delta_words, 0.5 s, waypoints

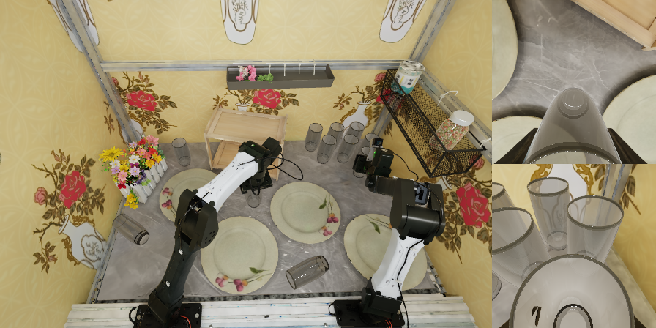R 496 793 682, 20 45 87, 97 0 -23, 64. L 20 757 512, -4 98 21, 96 -2 28, 64. Camera 887, -1 77 64, 100 1 0

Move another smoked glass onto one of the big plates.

R right 3 down 1 away 9 tipaway 5 cw 1 tipright 1 close 41 L left 6 down 26 away 3 tipaway 1 ccw 1 tipleft 2 close 41
